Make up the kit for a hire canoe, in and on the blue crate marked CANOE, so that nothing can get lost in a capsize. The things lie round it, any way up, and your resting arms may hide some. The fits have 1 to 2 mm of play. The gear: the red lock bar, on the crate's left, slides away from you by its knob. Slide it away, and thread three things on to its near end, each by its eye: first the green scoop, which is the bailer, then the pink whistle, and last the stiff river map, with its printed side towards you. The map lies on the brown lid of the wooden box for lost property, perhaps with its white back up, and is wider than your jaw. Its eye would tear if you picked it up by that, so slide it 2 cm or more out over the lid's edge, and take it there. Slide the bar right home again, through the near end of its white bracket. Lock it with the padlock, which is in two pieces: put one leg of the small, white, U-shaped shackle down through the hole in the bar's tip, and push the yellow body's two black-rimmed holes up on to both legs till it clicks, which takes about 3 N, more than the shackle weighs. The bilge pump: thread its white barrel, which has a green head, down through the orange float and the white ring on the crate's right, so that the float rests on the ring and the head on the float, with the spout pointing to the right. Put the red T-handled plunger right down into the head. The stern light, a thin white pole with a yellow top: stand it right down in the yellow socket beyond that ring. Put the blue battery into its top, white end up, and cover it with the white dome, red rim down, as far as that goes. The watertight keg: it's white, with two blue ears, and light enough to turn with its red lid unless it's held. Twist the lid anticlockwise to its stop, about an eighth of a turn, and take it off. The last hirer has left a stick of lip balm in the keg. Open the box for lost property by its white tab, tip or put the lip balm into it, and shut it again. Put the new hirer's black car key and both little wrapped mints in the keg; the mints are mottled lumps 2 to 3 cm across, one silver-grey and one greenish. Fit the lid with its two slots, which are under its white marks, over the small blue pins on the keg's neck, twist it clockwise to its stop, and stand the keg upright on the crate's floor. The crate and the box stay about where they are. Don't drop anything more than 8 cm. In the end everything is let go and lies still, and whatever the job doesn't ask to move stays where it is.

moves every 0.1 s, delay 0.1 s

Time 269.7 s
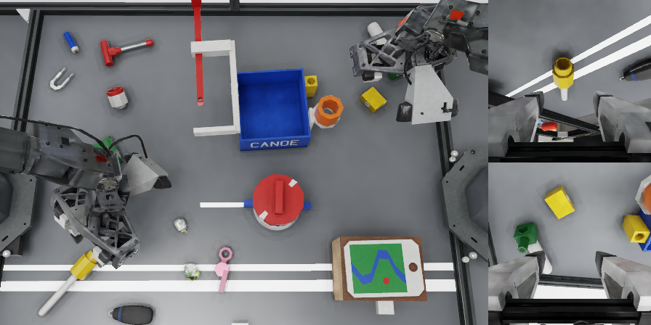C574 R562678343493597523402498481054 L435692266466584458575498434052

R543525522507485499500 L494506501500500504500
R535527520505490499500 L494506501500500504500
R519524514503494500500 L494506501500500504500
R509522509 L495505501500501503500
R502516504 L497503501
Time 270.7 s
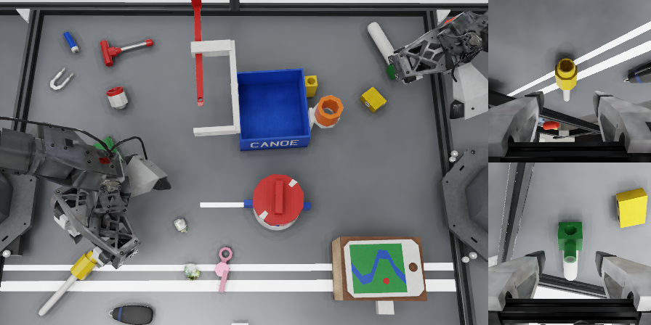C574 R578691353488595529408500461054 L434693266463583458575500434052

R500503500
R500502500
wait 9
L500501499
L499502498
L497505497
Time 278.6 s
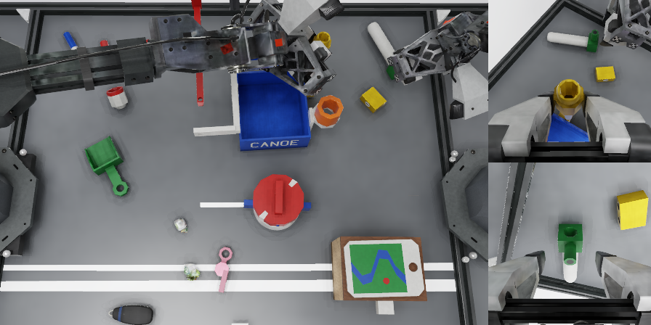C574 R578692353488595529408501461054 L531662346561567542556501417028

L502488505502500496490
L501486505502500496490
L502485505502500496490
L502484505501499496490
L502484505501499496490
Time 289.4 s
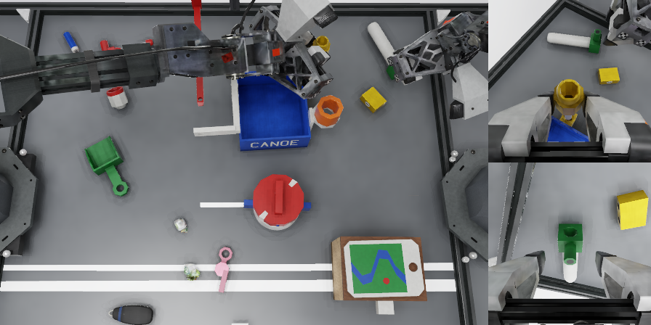C574 R578692353488595529408501461054 L532667348564564543555500417028

L500505499
L500505499
L501507499
L500511499
L500511499
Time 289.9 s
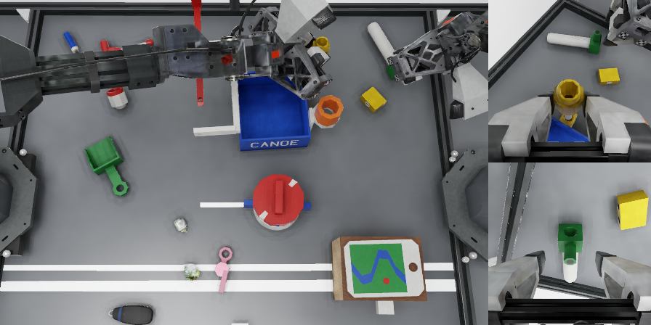C574 R578692353488595529408501461054 L532667348564563543555500417028

L500513499
L500514499
L500500500500500500490
L500500500
hold
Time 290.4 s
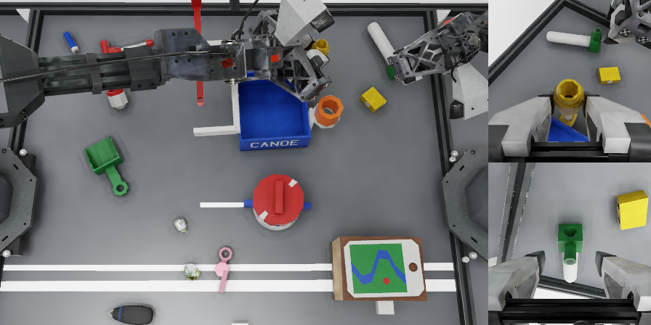C574 R578692353488595529408501461054 L532669348565563543555500417028

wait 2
L501500500
L501503500
L501507499501500499490
L501509499
L501511499
L501511499
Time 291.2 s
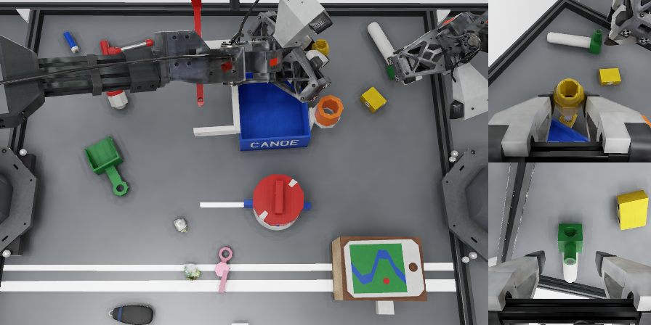C574 R578692353488595529408501461054 L532669348565562544556499417028

L500513500
L500514500
L500514499
L500514500
L500514500
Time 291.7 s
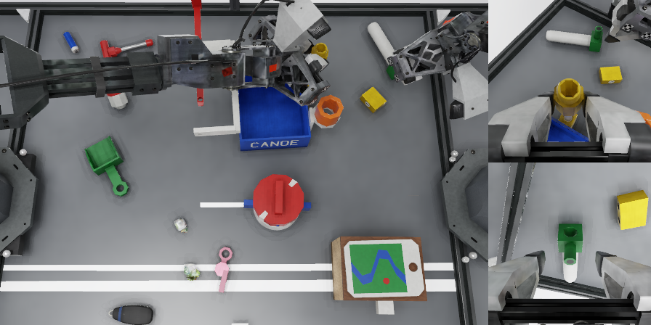C574 R578692353488595529408501461054 L532672348566561544555500417028

L499514500
L499512500
L499512500
L500510499
L500509499
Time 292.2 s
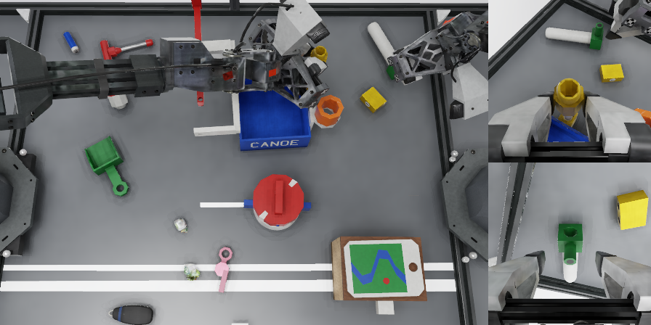C574 R578692353488595529408501461054 L532674348566561544555500417028

L499508500
L499507500
L500506499
L499506500
L499506500
L500506499
L499506500
L499506500
L500506499
L500506499
L499506500
L499506500
L500506499
L500506499
L499506500
L499506500
L500506499
L500506499
L499506500
L499506500
L500506499
L499506500
L499506500
L500506499
L500505499
L499503500500500500490
L499502500501500499490
L500502499
L500503500
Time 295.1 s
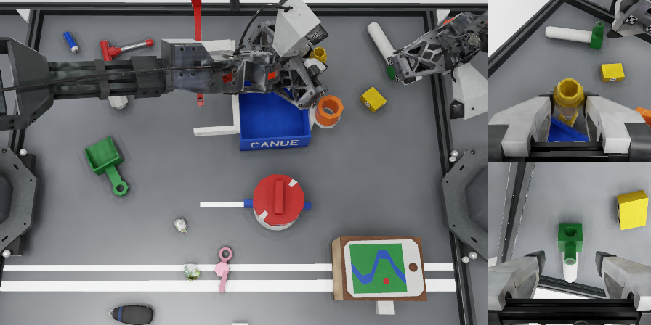C574 R578692353488595529408501461054 L532675348566561544556500417028

L500504500
L500505500
L500505500
L500504499
L500504500
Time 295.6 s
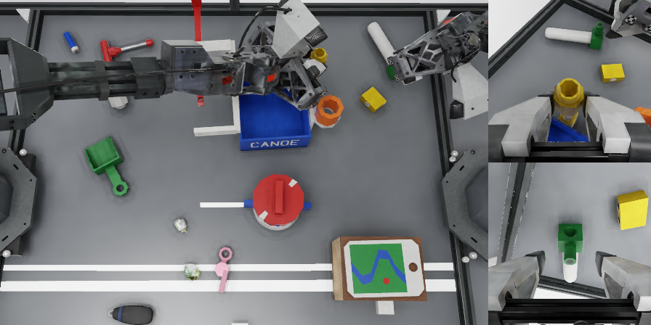C574 R578692353488595529408501461054 L532675348567560544555500417028

L500504500
L500504500
L500504500
L500504500
L500504499
L500503500
L500503500
L500502500
hold
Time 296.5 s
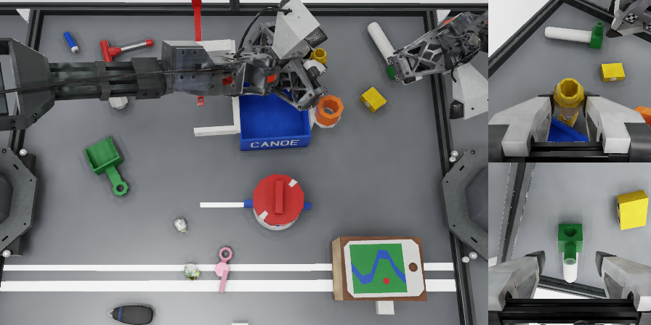C574 R578692353488595529408501461054 L532676348567560544555500417028

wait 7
R500502500
R499503501
R499505503
R499507503 L499502500
R500508503
R500507504501501500500
R500508504
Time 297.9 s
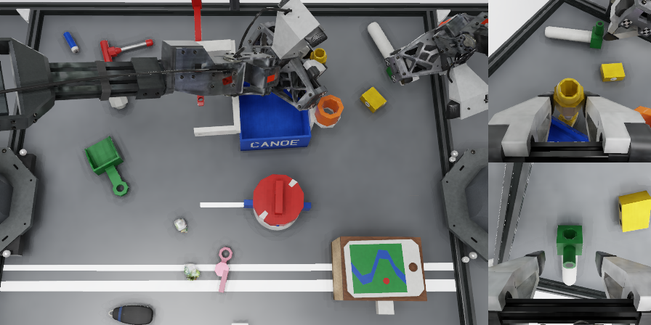C574 R577694354488595529408501460054 L532676348567560544555500417028

R500508503
R500509502
R500509503500502501500
R500508503
R500508502
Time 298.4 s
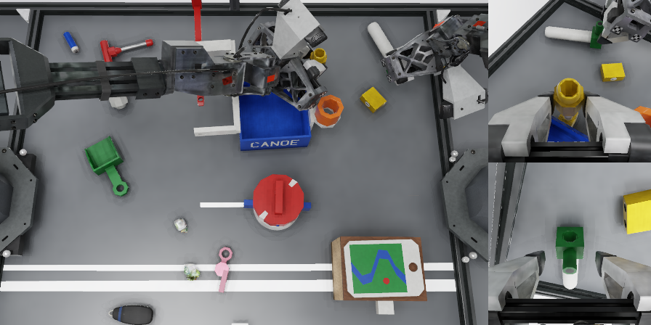C574 R577697356488595530408501461054 L532676348567560544555500417028

R501509501
R501509501
R501509501
R501509501
R501509501
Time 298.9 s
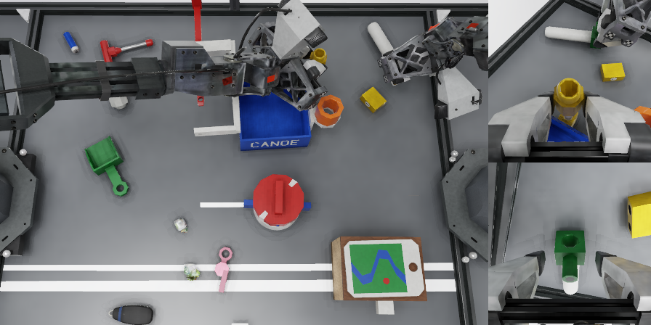C574 R576701357488595530408501461054 L532676348567560544555500417028

R501509501
R501508502
R500508501
R500507501
R500505501
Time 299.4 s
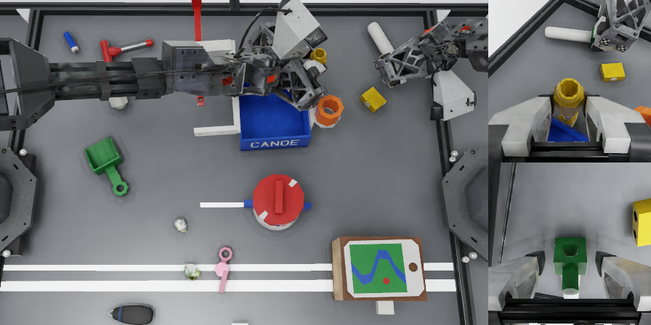C574 R576704358488595530408501462054 L532676348567560544555500416028

R501503501
hold
R501500500500500500460
R501499500500500500460
R500499500500500500460
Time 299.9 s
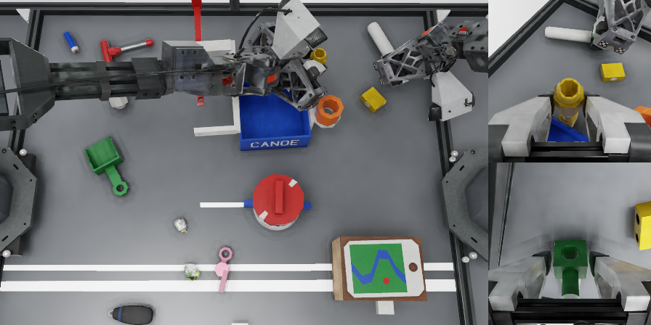C574 R576705358488595530408501462036 L532676348567560544555500416028

R500499500500500500468
R501499500500500500468
R501500500500500500468
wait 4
R500497500
R500496500
R500487500 L500500500500500499515
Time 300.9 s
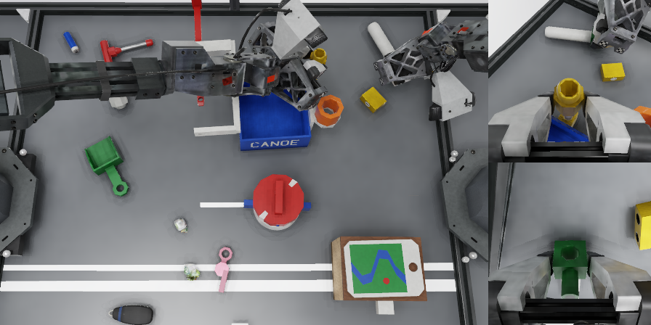C574 R576705358488595530408501462032 L532676348567560544555500416028

R500479500 L500500500500500499515
R496467500500504503490 L499500499500500500513
R494462499499508506490 L500493499
R487459494495516511490 L496486494
R483458489492523515490 L492480491
